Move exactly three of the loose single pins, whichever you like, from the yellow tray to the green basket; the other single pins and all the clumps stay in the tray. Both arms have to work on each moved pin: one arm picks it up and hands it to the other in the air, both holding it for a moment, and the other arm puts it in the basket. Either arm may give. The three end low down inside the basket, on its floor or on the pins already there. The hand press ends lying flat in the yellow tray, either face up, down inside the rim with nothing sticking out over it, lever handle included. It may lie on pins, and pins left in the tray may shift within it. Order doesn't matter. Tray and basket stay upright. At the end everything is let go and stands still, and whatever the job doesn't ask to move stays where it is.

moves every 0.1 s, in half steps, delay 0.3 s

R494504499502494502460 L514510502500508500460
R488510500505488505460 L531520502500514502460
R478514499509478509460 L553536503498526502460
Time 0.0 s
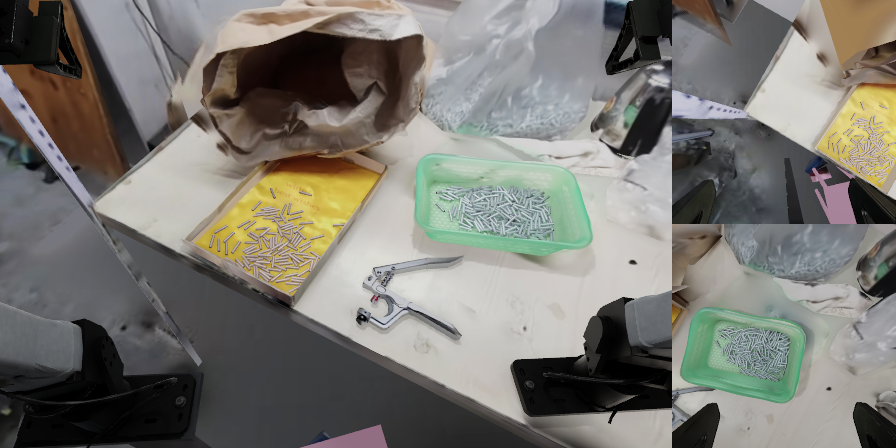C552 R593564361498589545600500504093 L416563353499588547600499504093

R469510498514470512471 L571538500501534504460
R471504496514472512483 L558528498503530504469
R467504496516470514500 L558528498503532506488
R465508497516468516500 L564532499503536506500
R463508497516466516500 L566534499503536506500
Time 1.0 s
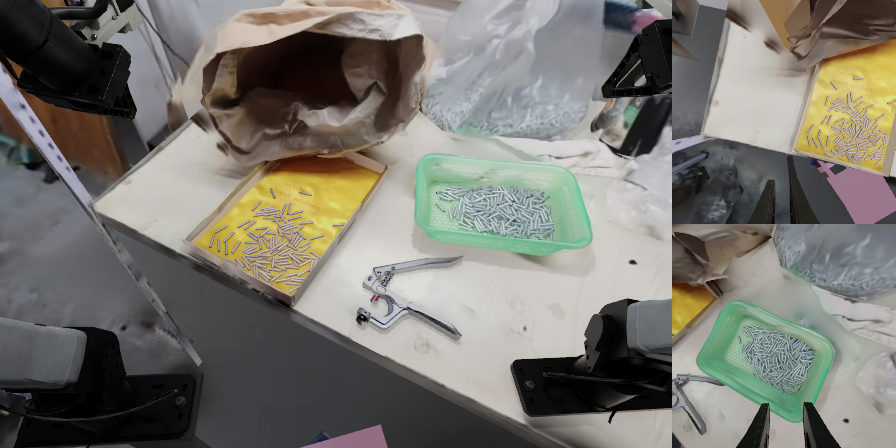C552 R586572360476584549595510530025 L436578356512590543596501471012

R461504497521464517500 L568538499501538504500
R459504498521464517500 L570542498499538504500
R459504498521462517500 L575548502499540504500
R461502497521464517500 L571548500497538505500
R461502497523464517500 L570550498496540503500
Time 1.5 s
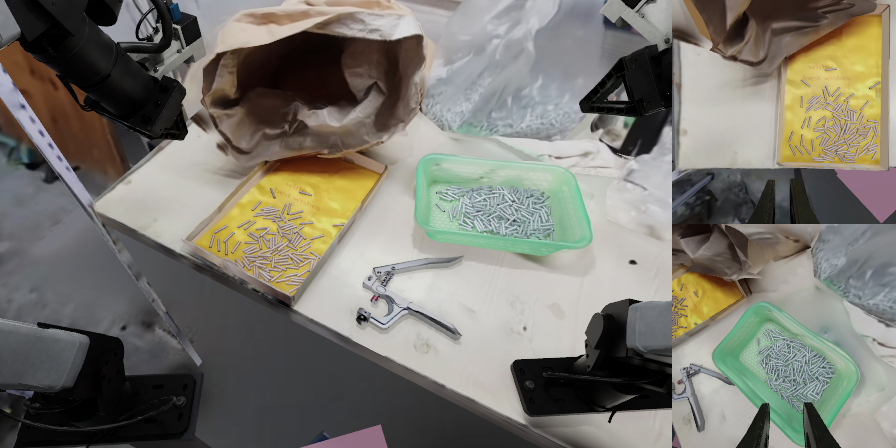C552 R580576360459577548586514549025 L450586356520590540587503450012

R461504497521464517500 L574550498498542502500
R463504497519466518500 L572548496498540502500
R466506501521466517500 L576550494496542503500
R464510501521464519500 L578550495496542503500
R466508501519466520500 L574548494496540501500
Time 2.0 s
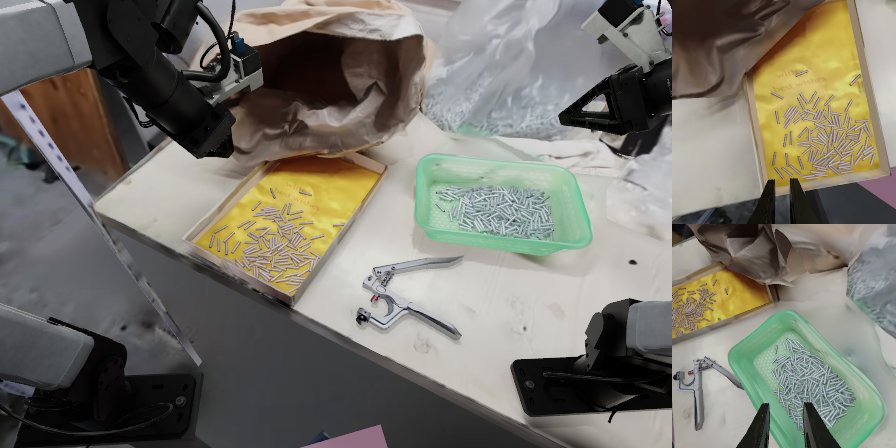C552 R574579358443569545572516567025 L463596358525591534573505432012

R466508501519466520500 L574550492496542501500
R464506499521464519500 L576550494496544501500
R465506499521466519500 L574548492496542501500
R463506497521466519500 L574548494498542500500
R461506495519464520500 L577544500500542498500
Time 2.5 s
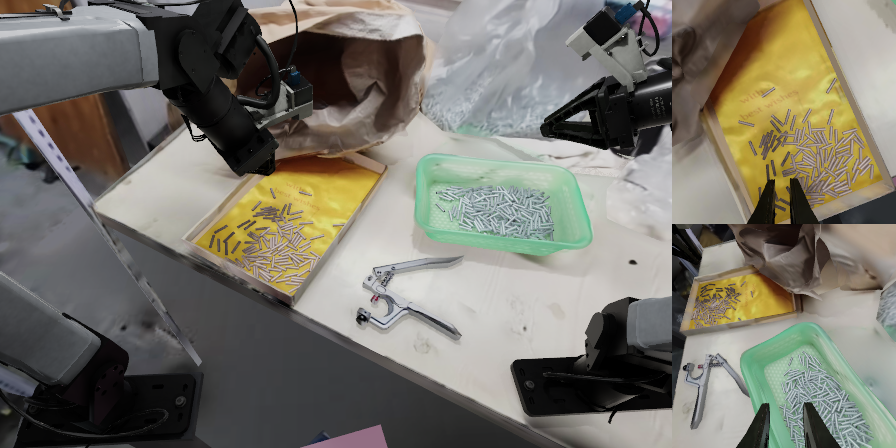C552 R569584358430561537556516581025 L476606359530592526555505417012

R461506495519464520500 L575542500500542498500
R463506497519466520500 L569542503501542496500
R467502496521470519500 L565536505503538494500
R469500498519474518500 L559532504503534494500
R473498498516478516500 L553524503503530494500
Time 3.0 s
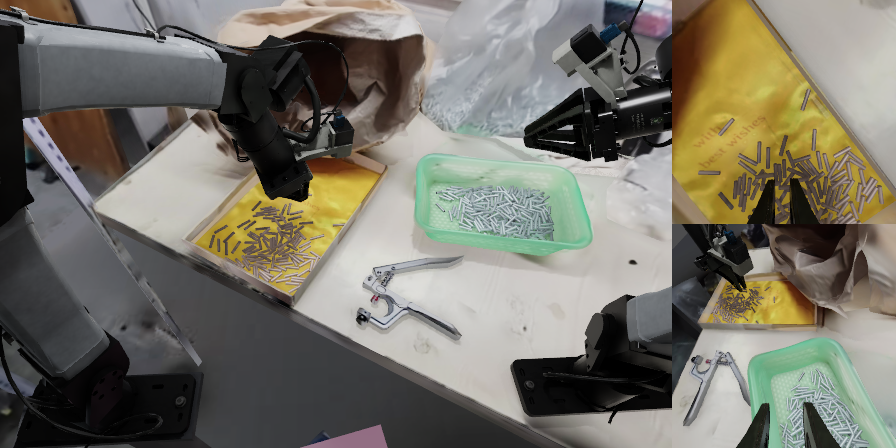C552 R564588358419552526538513592025 L488619358531594514535503406012

R478496499514484514500 L543512502503524494500
R482494500512488513500 L539506503503522494500
R482494500510488513500 L537504503503520494500
R484496500506490511500 L537506503503518494500
R484494502506490511500 L535506503503516494500
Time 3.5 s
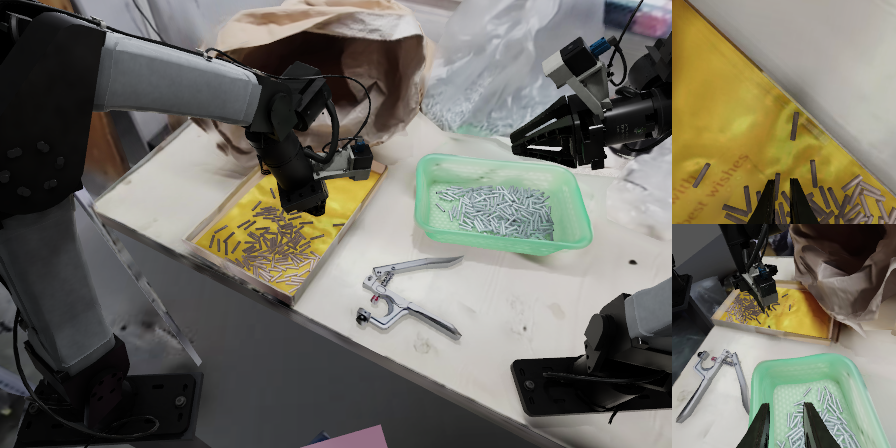C552 R560590357413546518524508597025 L494628358532594509520502402012

R486492502508492511500 L533504504503516494500
R486492504508492511500 L533504504503516492500
R486490504507494509500 L533504504503516492500
R486490504505494509500 L531502502501514494500
R489488506505496509500 L528496500501512494500
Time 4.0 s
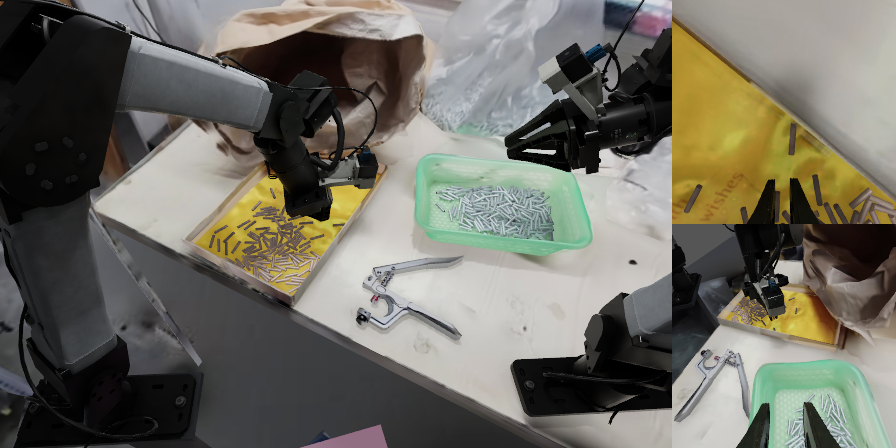C552 R559591357411543514518506598025 L496632358532594507514502401012

R491488505503498508500 L528492500501510492500
R493488505503498508500 L526488500503508492500
R493488505503500508500 L526488500503508492500
R493488507503500508500 L524490501501508494500
R495488507503500506500 L520490501501506494500
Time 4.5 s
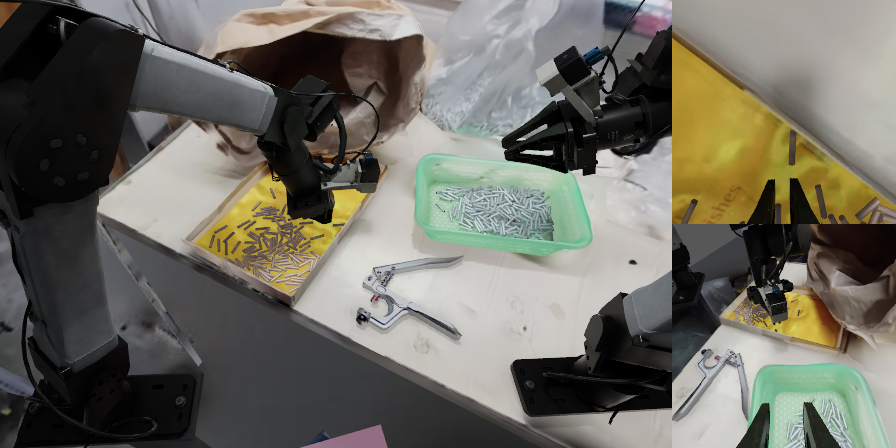C552 R558591356410542512516505599025 L496633358532594506512502401012

R497492506 L512494500
R499494504 L504500497
R501494504
R501496504
R501496504
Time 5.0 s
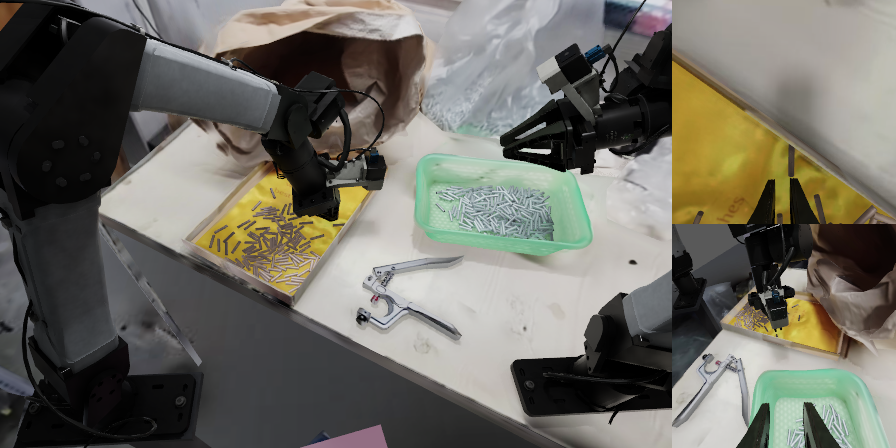C552 R557590356409539512516505599025 L499632358536593506509503400012

hold
hold
hold
hold
hold
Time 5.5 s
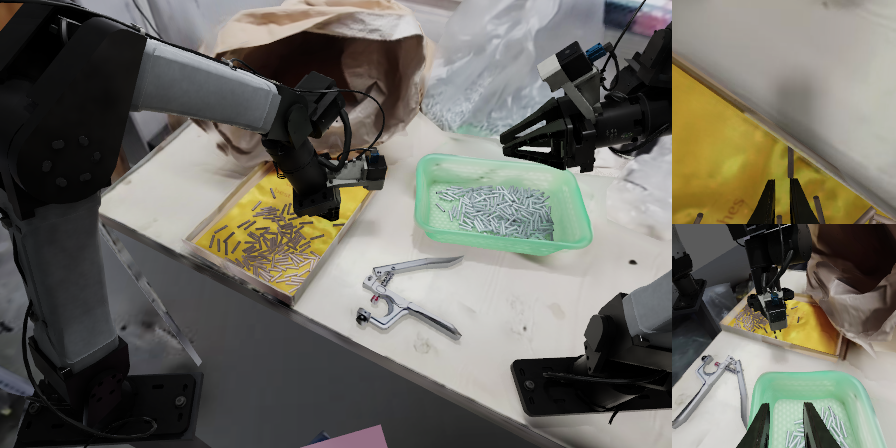C552 R557590357409539513516505599025 L500632358536593506508503400012

L504504497498502500500
L507508495496504499500
L505514493494502499500
L503514495494502501500
L502514498
L500510498
L500508498498500500500
L497512494496500503500
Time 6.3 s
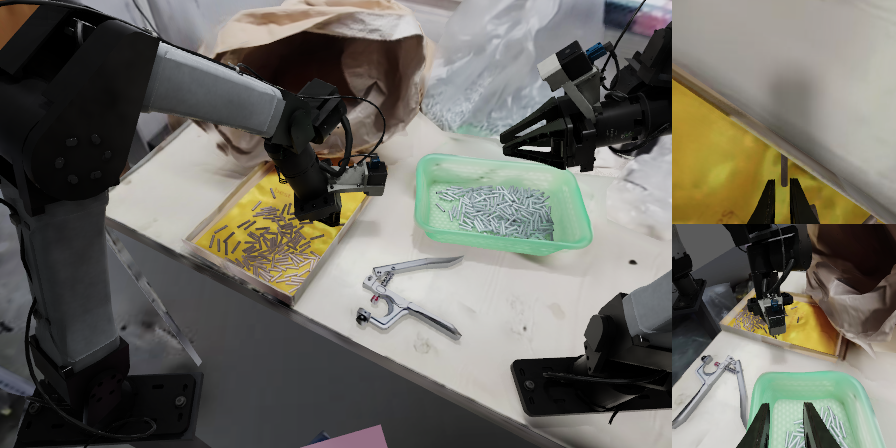C552 R557590357409539513516504599025 L500635357535594502507500400012

L497518492494500503500
L497518494494500503500
L497518494494500503500
L495516493494500503500
L493516493495500505500
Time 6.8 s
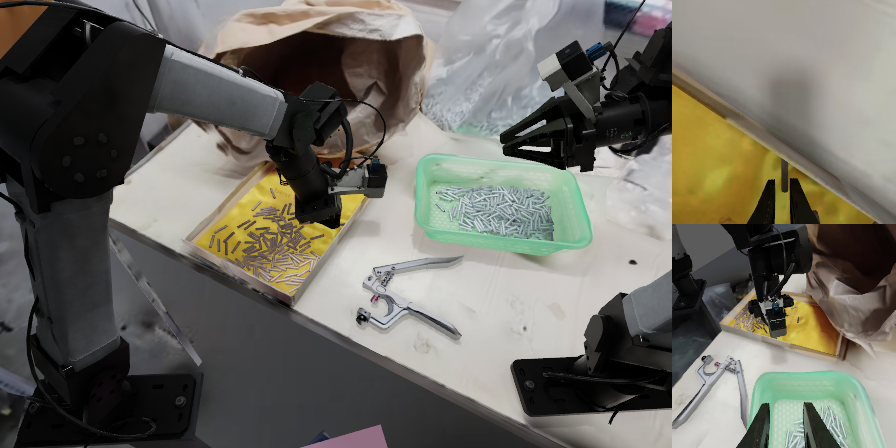C552 R557590357409539513516505599025 L500636357535594502507500400012

L493518493495500505500
L493516493495500505500
L493516491495500505500
L493516491497500505500
L491516491
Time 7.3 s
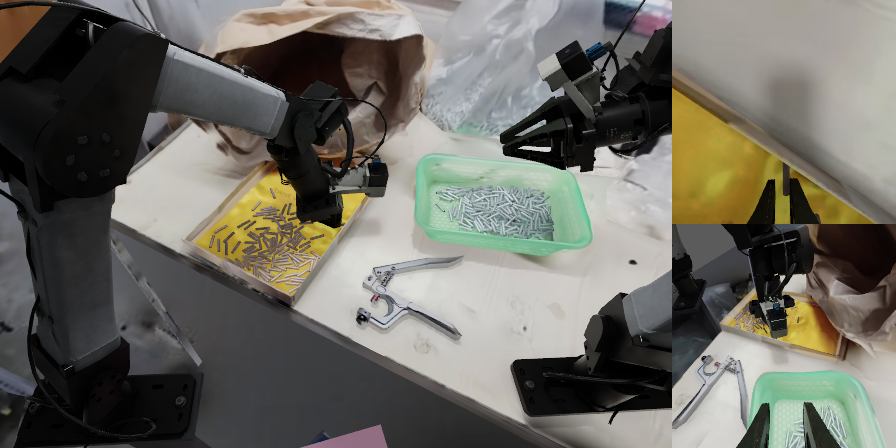C552 R557590357409539513516505599025 L501636358536593502507499400012

L491516491497500505500
L491516491497500505500
L491516491497500505500
L491516491497500505500
L491516491497500505500
L493510493
L493502495498500502500
L495494497502500500500
L498486498
L498482498504500497500
L498478500
L498478500
L498478500
L498478500
L498478500
L498478500
L498478500
L498478500
L498482502
L498490500
hold
L498504498
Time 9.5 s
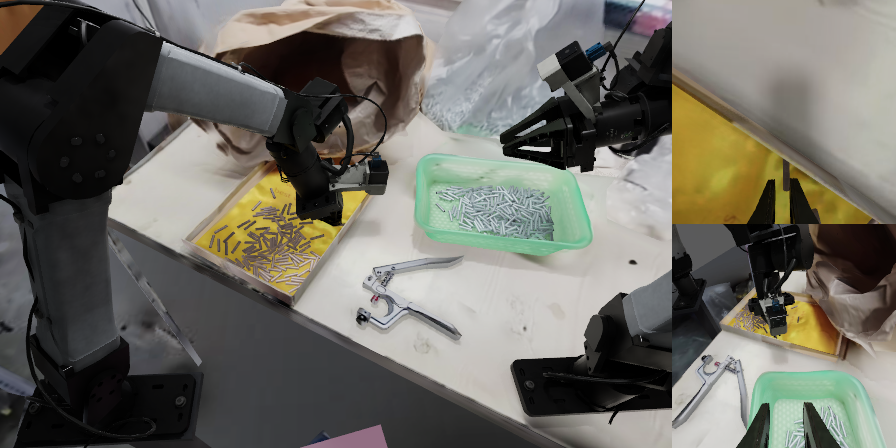C552 R557590357409539513516505599025 L501634358537593503507500400012

hold
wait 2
L494506497500498502500
L491512495499498506500
L492514497497498506500
L494516501499498506500
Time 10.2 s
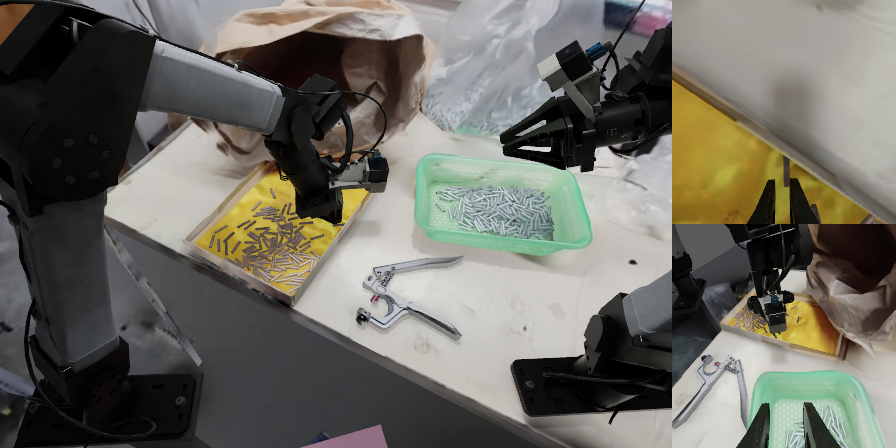C552 R557590357409539513516505599025 L501633358537593503507501400012

L497514505
L496520503499498504500
L496526503497498506500
L494530501495498507500
L494530501495498507500
L494530501495498507500
L496526501497498506500
L496524503497498506500
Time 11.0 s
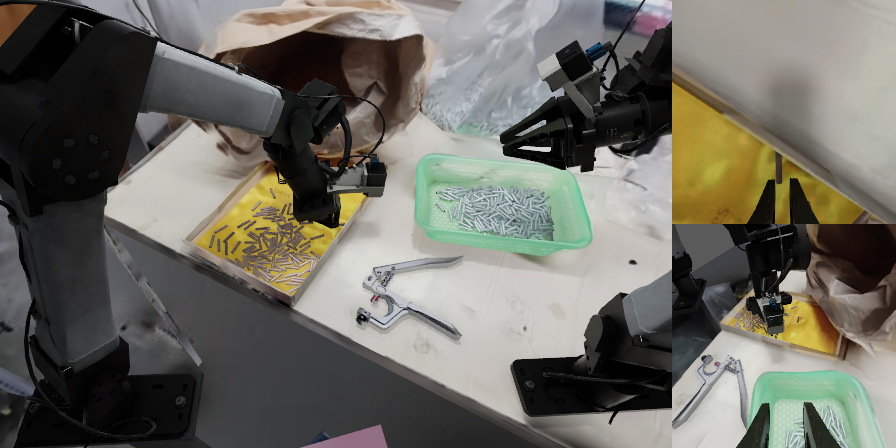C552 R557590357409539513516505599025 L500634356535594501507499400012

L496520503
L497516505
L496516503
L496516503
L496516503
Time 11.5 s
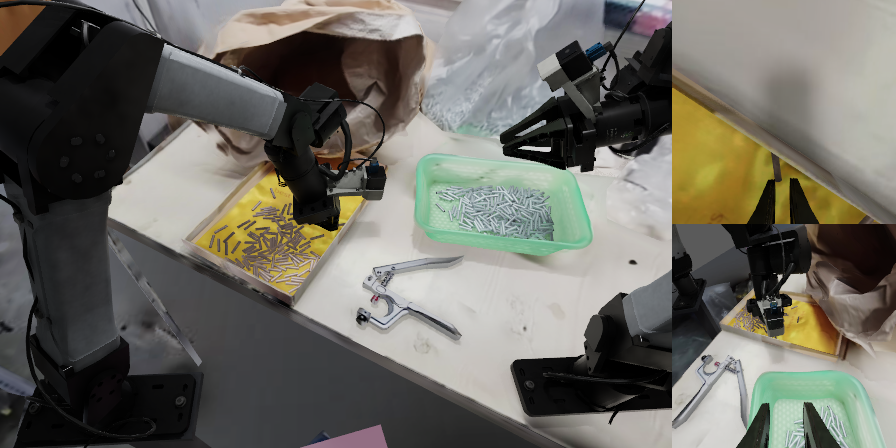C552 R557590357409539513516505599025 L499636356534594500507498400012

L496516503
L496516503
L496516503
L496514503
L496516503
L496516503
L496518503
L496520501
L496520501
L496520501
L496520501
L496520501
L496520501
L496520501
L496520501
L496520501
L496520501
L496520501
L496520501
L496520501
L496520501
L498502502501494504504
L500484502502490502500
L505484505504486501500
L512482511508484499500
L516480514510482499500
L512482513510486499500
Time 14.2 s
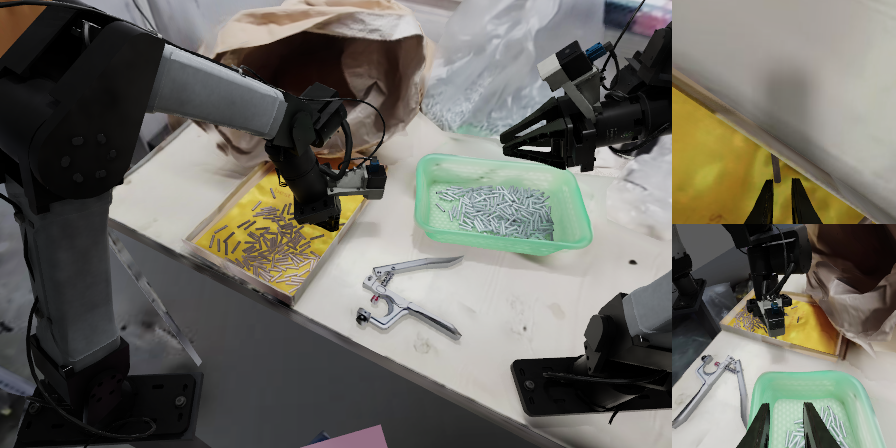C552 R557590357409539513516505599025 L500636356534594500509497400014

L509482507508490497500
L509482505507494495500
L508482503505498495500
L506482499505500495500
L506480499506500497500
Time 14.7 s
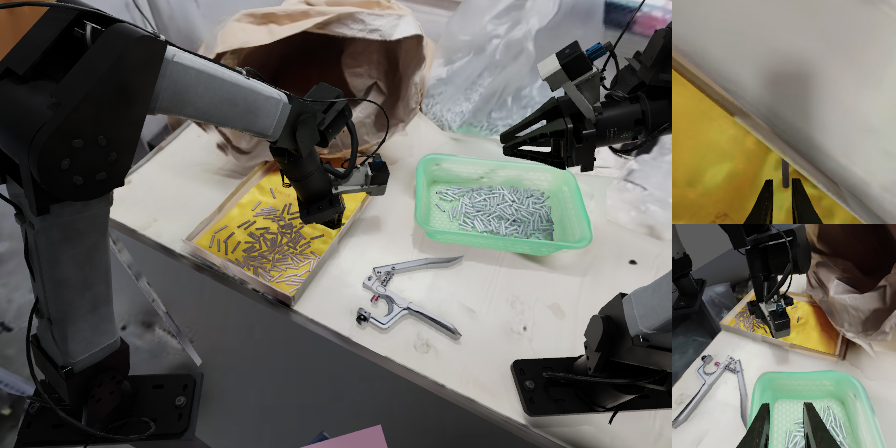C552 R557590357409539513516505599025 L500636358533594505517499401015

L506482499
L506482501
L505484503
L503488504
L500494502
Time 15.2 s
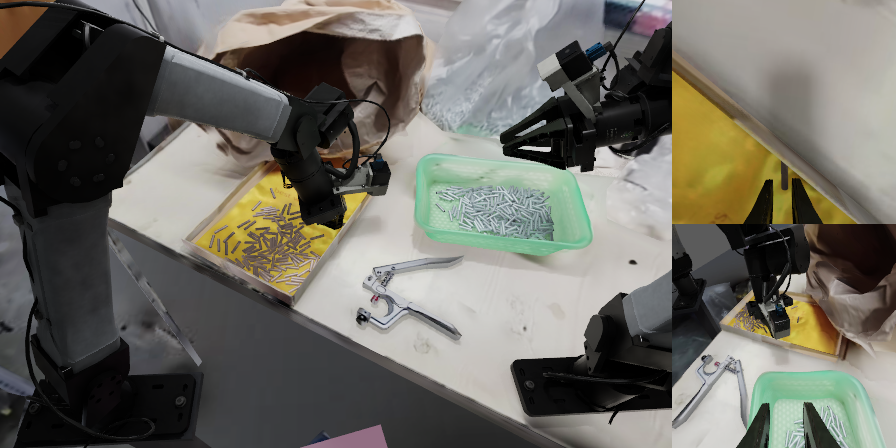C552 R557590357409539513516505599025 L501635357533594506518500402015

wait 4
L500504498498500500500
L500508498496498501500
L499514496
L497520494494498503500
L497524494492500503500
L497524492492500503500
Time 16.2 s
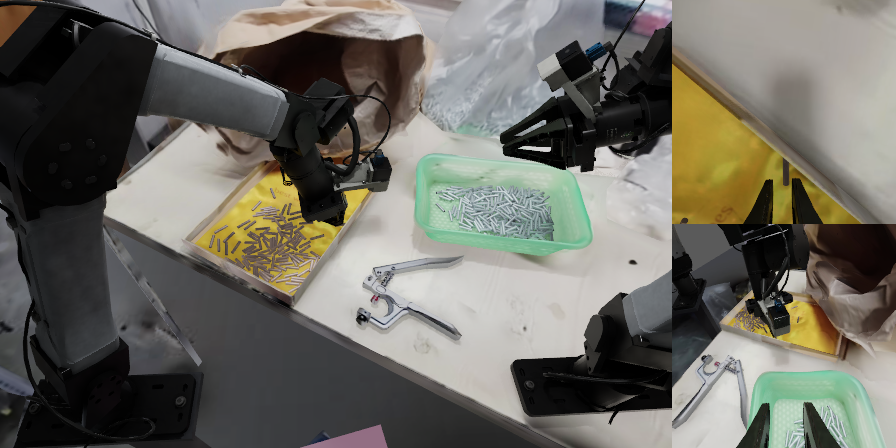C552 R557590357409539513516505599025 L501634358534594508518501402015

L497522492492500503500
L497522494492500503500
L497522494492500503500
L497522492492500503500
L497522494492500503500
L497522494492500503500
L497516494
L500506498
L500504498
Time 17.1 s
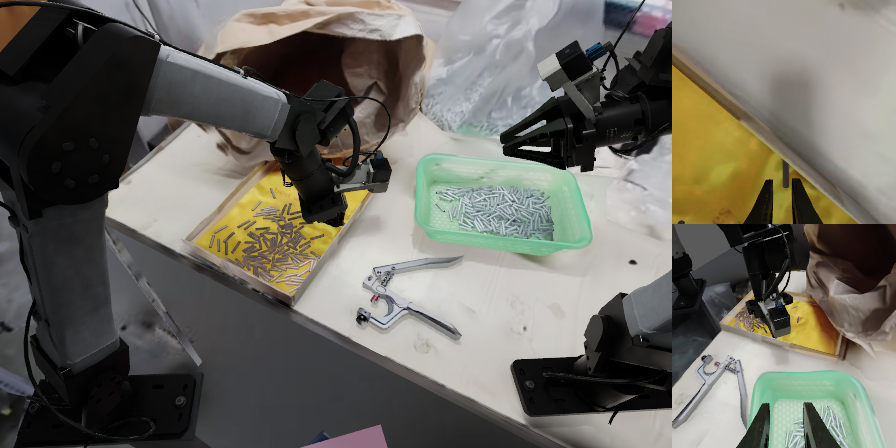C552 R557590357409539513516505599025 L501635357533594507518501402015

hold
hold
hold
hold
hold
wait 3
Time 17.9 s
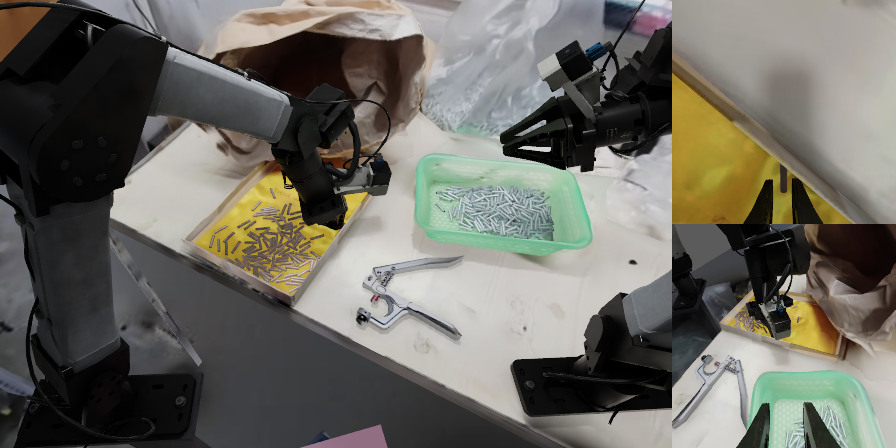C552 R557590357409539513516505599025 L501636357533594505518499402015

hold
L500504498500500500486
L500504498500500500486
L497504496
L497504496
L497504496
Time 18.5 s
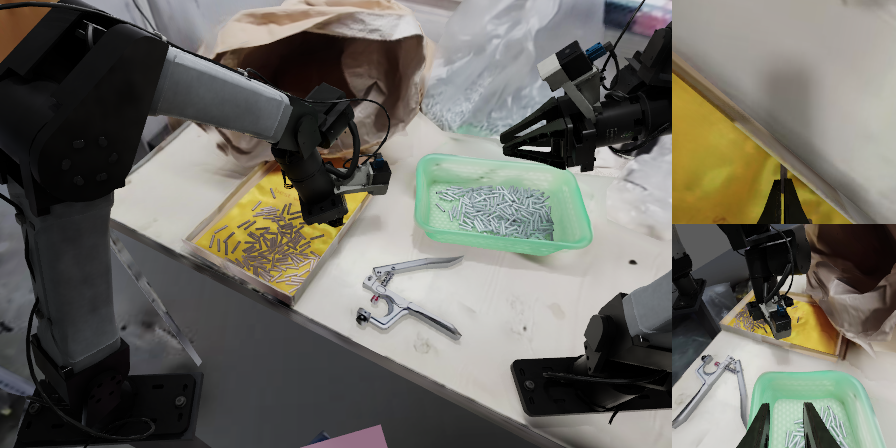C552 R557590357409539513516505599025 L501636357533594505519499402004

L497504496
R480506501501498504500 L494488499502500500498
R460512501501496506500 L490474501506500497498
R435520495493494511500 L484456504509502491498
R421526487484494514500 L480438505510502486498
R423526484476496515500 L482426513514504484498
R423526482472498516500 L485412520517506477498
R423528482472498516500 L484408518517510473498
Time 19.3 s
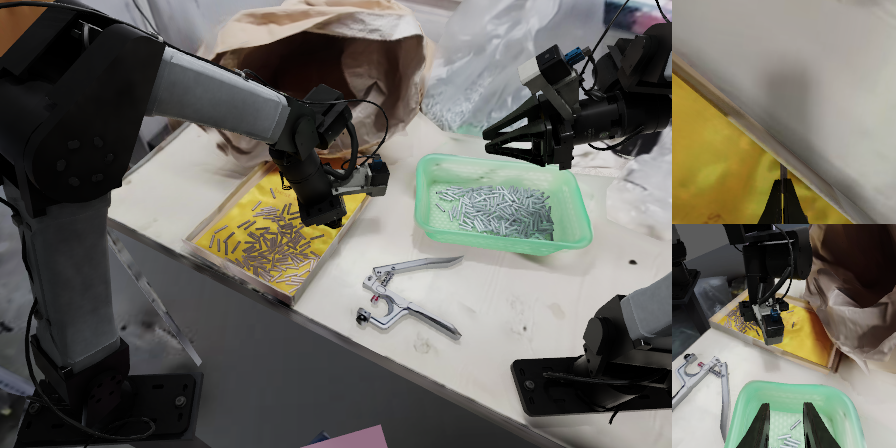C552 R550591360408538513510493599025 L500636356534594504518497402003

R418532479468498515500 L482412515514512470498
R446530475463500511500 L487426512513510476498
R448534477461500509500 L489430508513512476498
R439538484471498508500 L487428506513514474498
R423548484471494508500 L481422507512514470498
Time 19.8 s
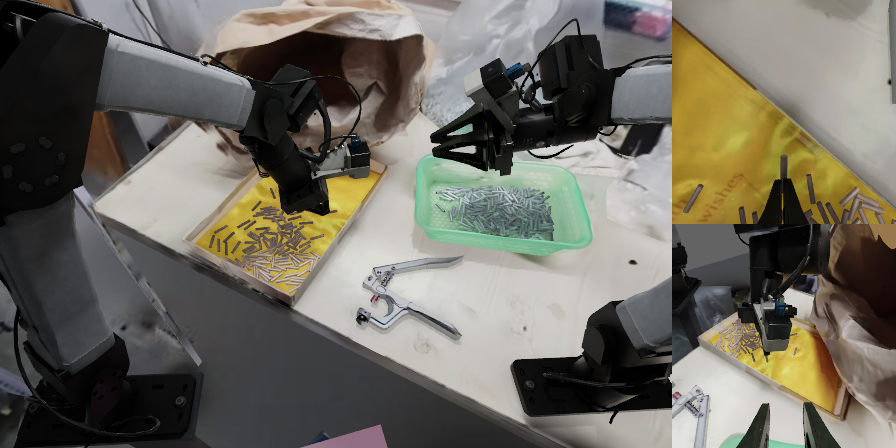C552 R533594361405530508505488599025 L496628358544589505517497402003

R449558485464498501500 L489428508513512476498
R452564488464502499500 L493430505513512476498
R443558496474502502500 L492432503513512476498
R428564494474498502500 L485426508515512474498
R453564492469502496500 L489432506515510478498
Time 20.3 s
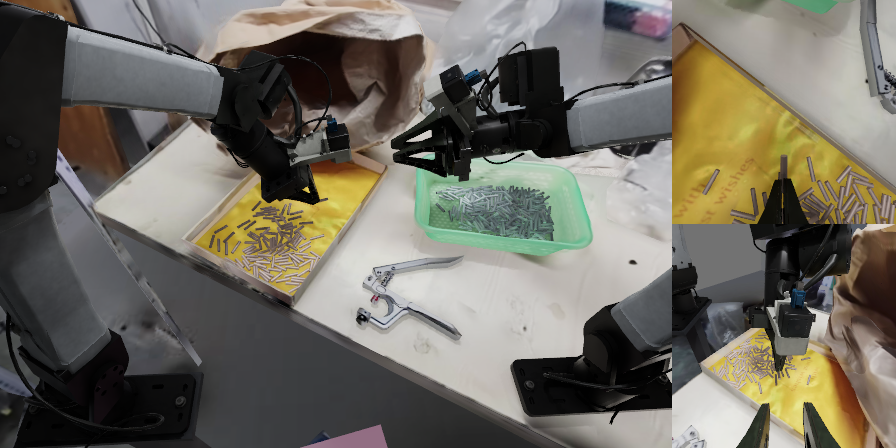C552 R519596360402522501499491600025 L492622359556583502512495401003

R455560494471504494500 L493436505515510480498
R454548500481504495500 L496440503516508482498
R447552499481504495500 L492442503514508484498
R454544506485506496500 L492444503514506486498
R467530513490506497500 L495448505514506488498
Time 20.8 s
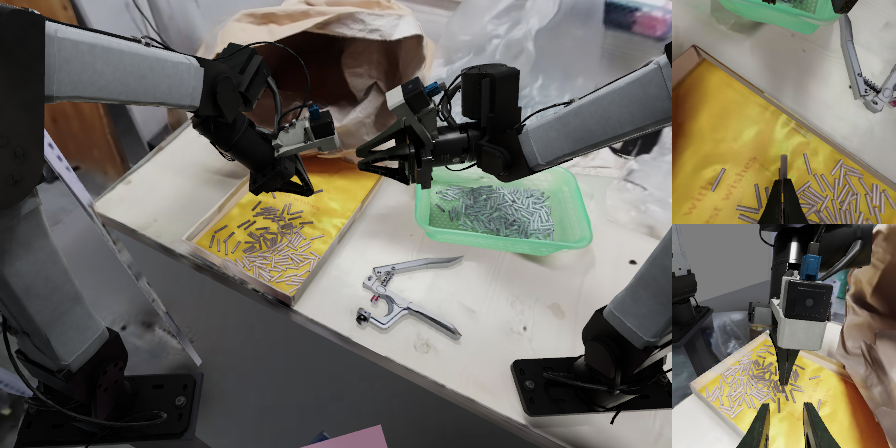C552 R507600359402517496495494600025 L490618359564577500508493401003

R472524514492506497500 L499450506517504490498
R474522514492506497500 L499452506515504492498
R475522511494506497500 L499452506515502494498
R477522511493506495500 L497454508515502494498
R480522513493506495500 L499460508513502494498
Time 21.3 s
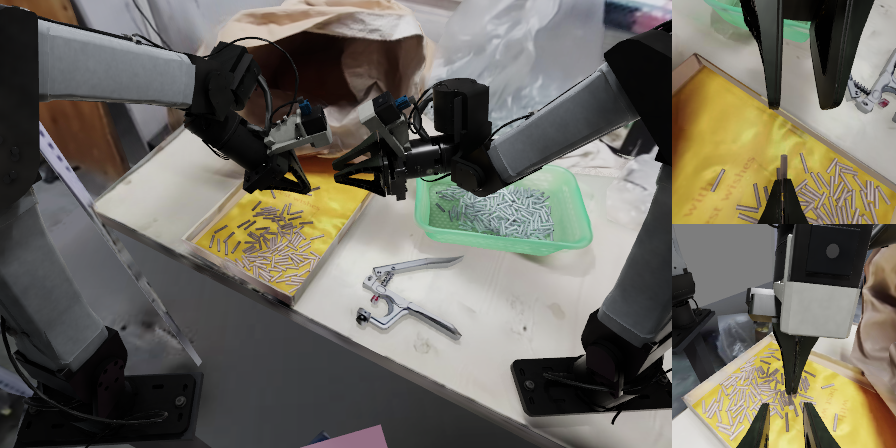C552 R499604358402517494494498600025 L489616359568573498506492400003

R480520513495506497500 L499474506510502497498
R482524513495506497500 L501488506
R485524510495506497500 L501492506
R489520512495506497500 L501494506
R493518511495506497500 L501494506
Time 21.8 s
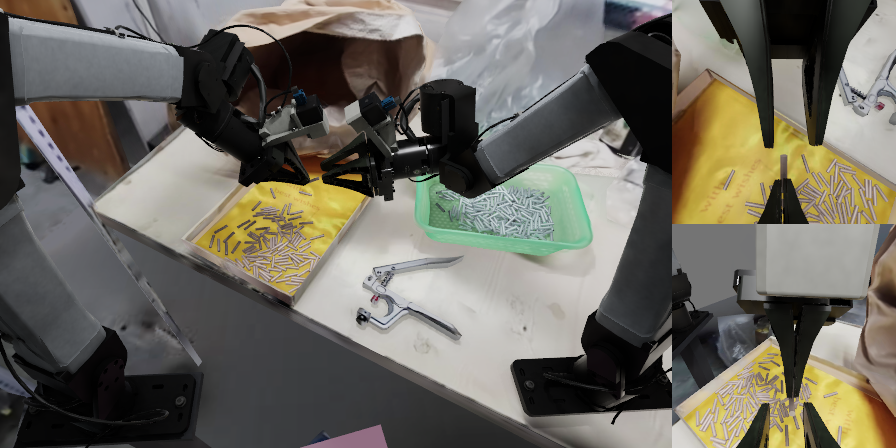C552 R494605358402517494493499600024 L489611359570572501504498400003

R496518513495506497500 L501494506
R495518511495504497500 L501496504
R497518510495504497500
R497518510495504497500
R499516506495504497500
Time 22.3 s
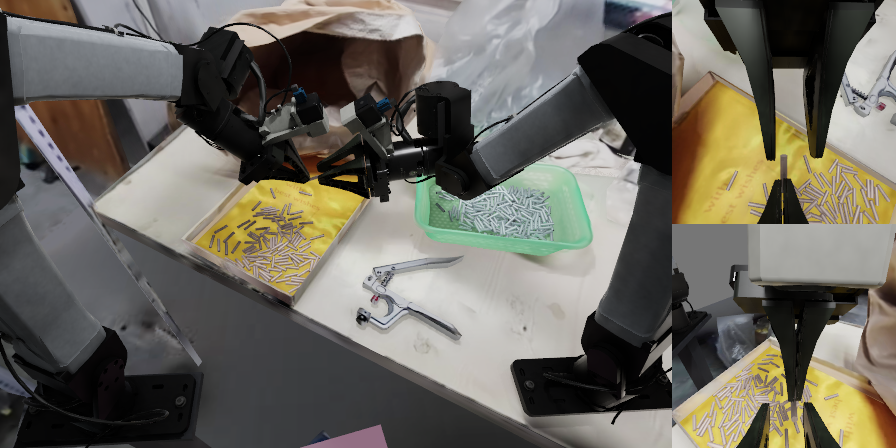C552 R493605358402517494494499600024 L489610359570571502504499400003

R499510506
R499504504
hold
hold
hold
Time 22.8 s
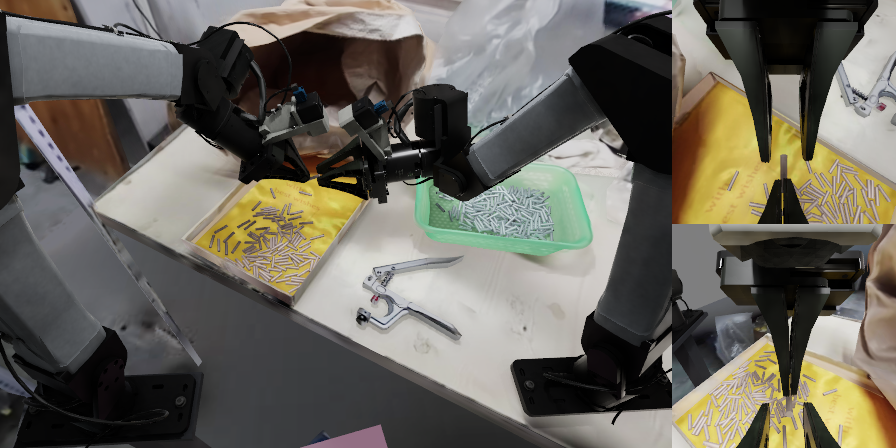C552 R493607359402518496496501600024 L489610360570571502504499400003

hold
R500500498500500500475
R500500498500500500475
R500500498500500500494
hold
hold
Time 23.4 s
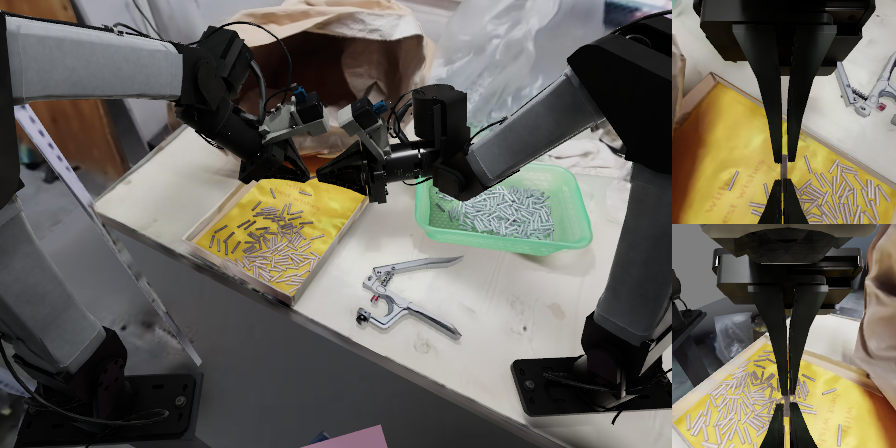C552 R493608360402518496496501600005 L489610360570571502504499400003

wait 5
L500500500500500500514
L500500500500500500514
L500500500500500500510
hold
R504500501
R504500501
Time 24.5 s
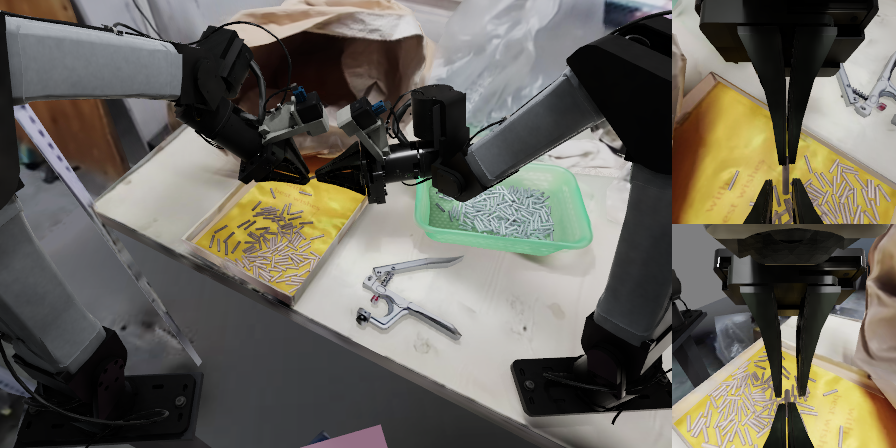C552 R492607359402518496496501600003 L489610360570571502504499400015

R525498503 L485504496499498504500
R545494504500502498497 L473510494497496510500
R571494504499504492497 L479516491497492519500
R589488504503506490497 L490522487497492525500
R585478502509506493497 L498526486496490527500
R583480501513504492497 L507528481494490531500
R585488498511504488497 L511528480494488533500
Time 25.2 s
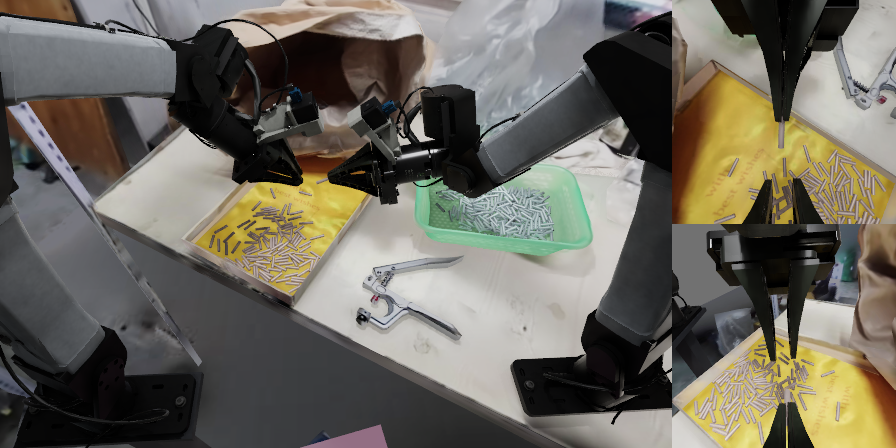C552 R499609361403523498500507600003 L486611359566575504507498400016

R591490502511506488497 L514526484494486533500
R565486501515502494497 L509522491495488525500
R563484501515502494497 L507524491496486527500
R570488498511502490497 L507530489492486529500
R586482508513506488497 L512536484490486534500
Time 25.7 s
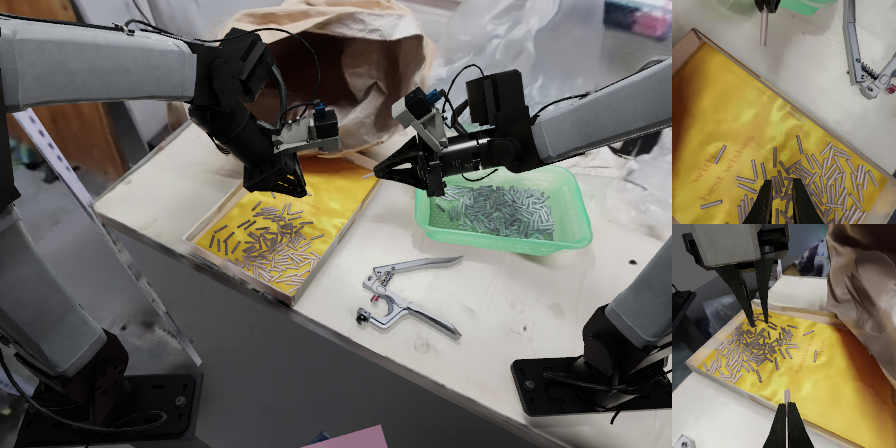C552 R517609363406534506510509599003 L488614356552586505513498401016

R558472514522502495497 L509536491492488527500
R558468522525502494497 L505546489492488529500
R567476519519504489497 L505550489492486531500
R584480523518508485497 L508554485491486536500
R560476524523504489497 L504546487492488529500
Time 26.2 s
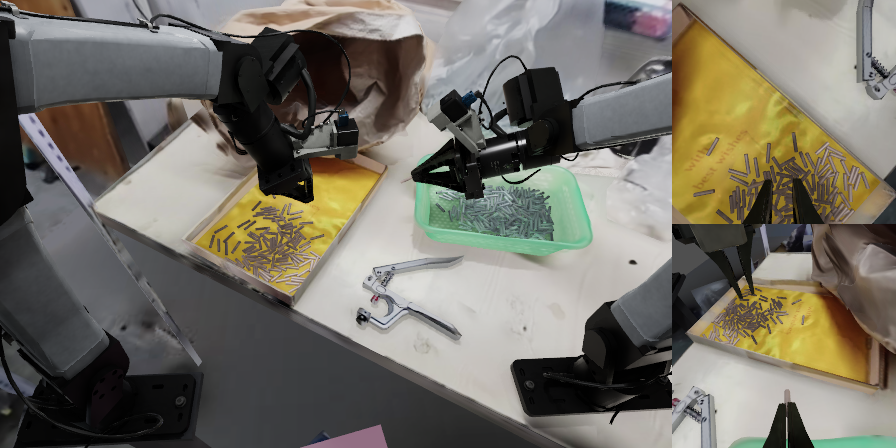C552 R531611363410543510517512598003 L490615354538592506519499402016

R552492523525504489497 L503550492494488529500
R547508520518504487497 L501552494494488529500
R551518515512506486497 L503556490494490529500
R546522510509506489497 L500554488494490527500
R533518508507504491497 L499544490495492523500
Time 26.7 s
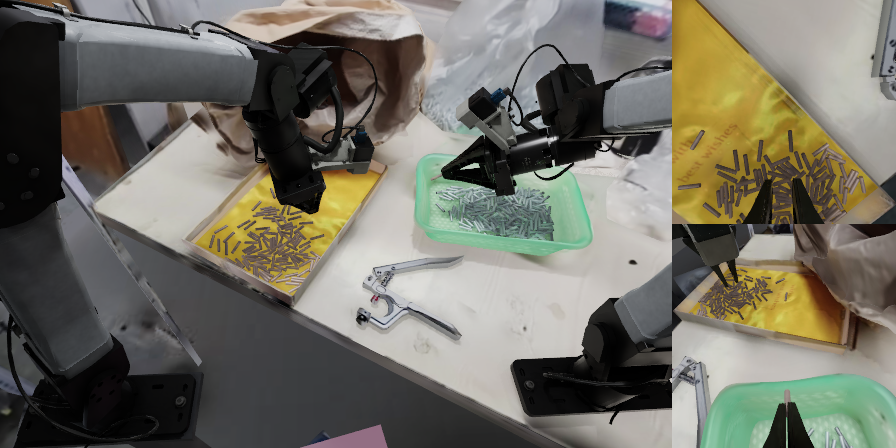C552 R544611365415550516523508597003 L491620353523597505526499403016

R524524501503502494497 L499544494497494519500
R518526498 L499544494496494517500
R516530496497502496497 L499546490494496517500
R513528494 L499544490494498517500
R513528490498502498497 L499542490496498515500
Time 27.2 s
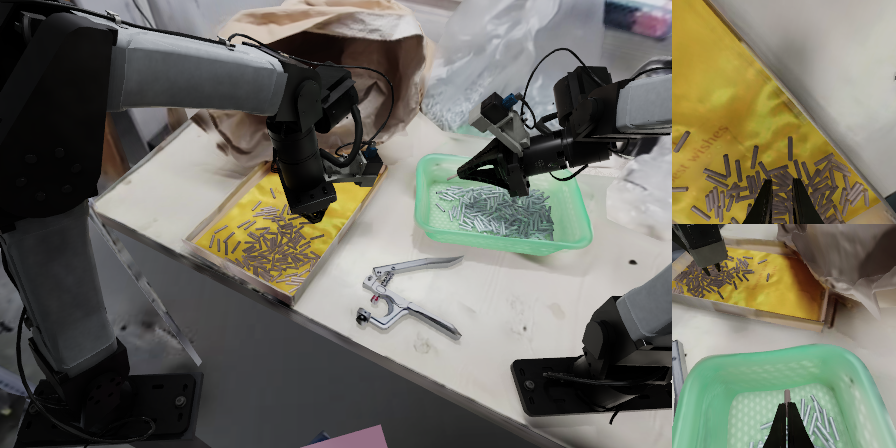C552 R550614367420555522528501596003 L492626352512599504531501405016

R515528490496502499497 L499540492496498515500
R515528490496502499497 L499540490496498515500
R511524490 L499538490496498513500
R507518489 L498534488495500511500
R505514489 L498528488495500511500
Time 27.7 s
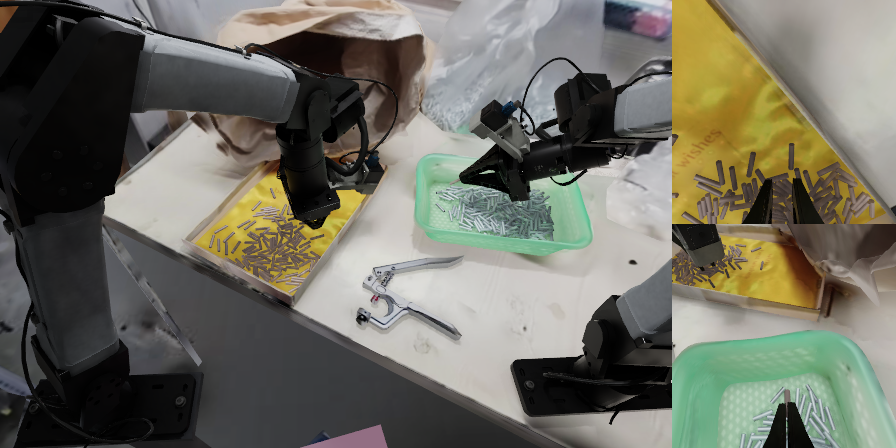C552 R552618368422557524529500596003 L492629352507600504533501406016

R505512489 L498528488497502510500
R505512489 L499528490497502508500
R505512489 L499526490495502509500
R503508490 L497524490495500509500
R501502494 L497514494
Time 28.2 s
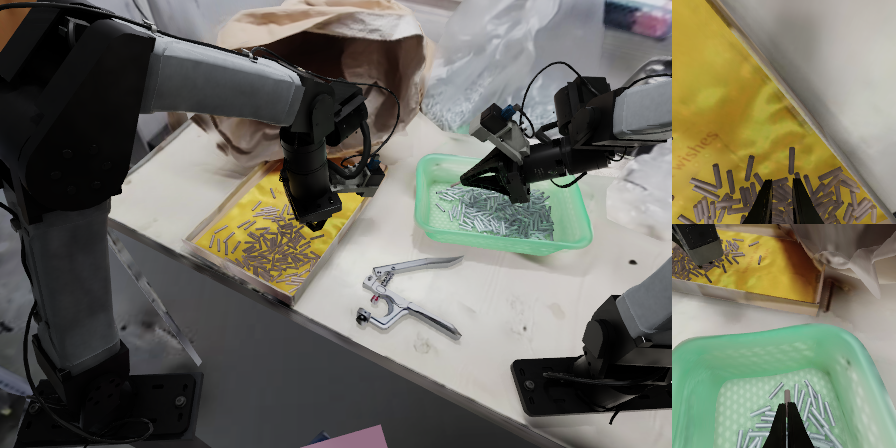C552 R553619368422558524530500596003 L492631352505600503534502406016

hold
hold
R498498498
hold
hold
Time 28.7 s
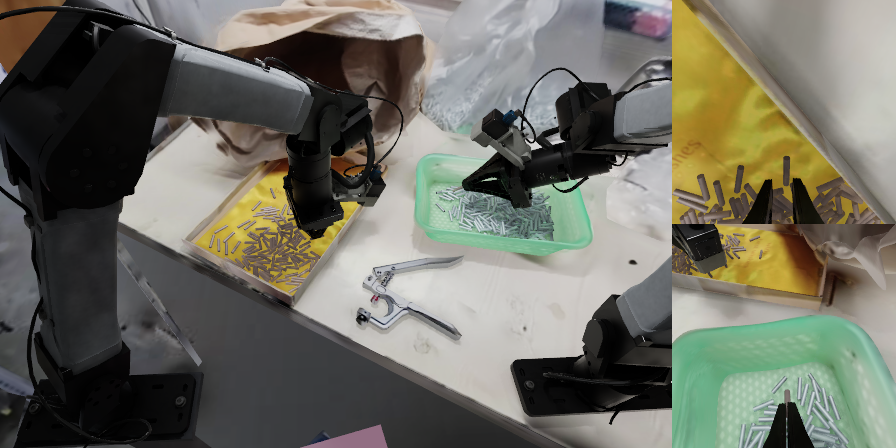C552 R554621367422558524530501595003 L491634351501600502533501406016

hold
hold
R500516498 L500504498
R500528498 L501506496498502500500
R500532498 L499508494
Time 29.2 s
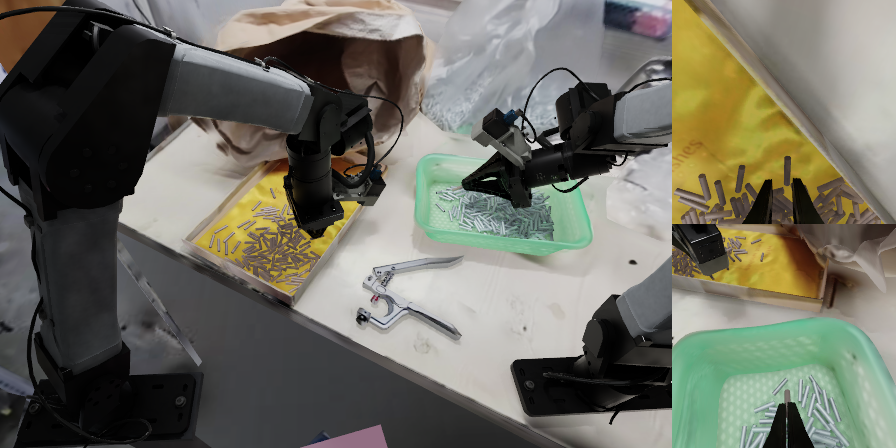C552 R554621367422557523529501596003 L492634351501600502534501406016

R500526500 L499512492496502501500
R500520502 L499512492
R500518502 L497514492494500503500
R500518502 L497514490494500503500
R500516502 L497512492
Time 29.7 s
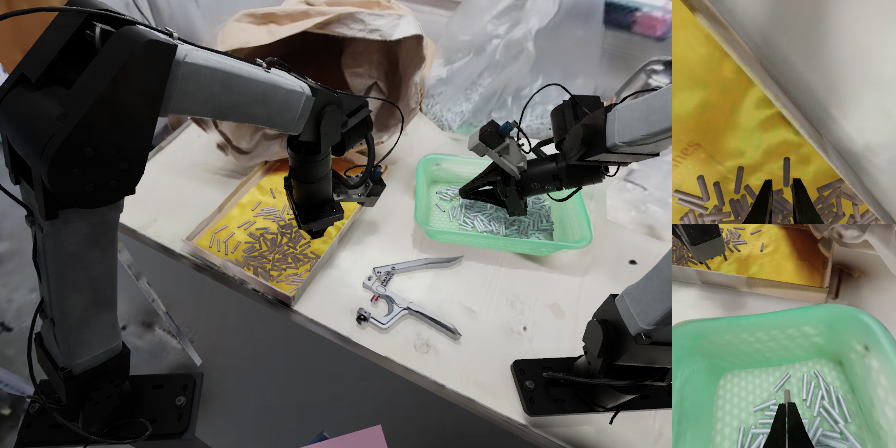C552 R554626367421557523529502596003 L492634351501600502533501406016

R500516502 L499508494
R500514502 L499508494
R500508502 L497508492
L497508492
L497508492
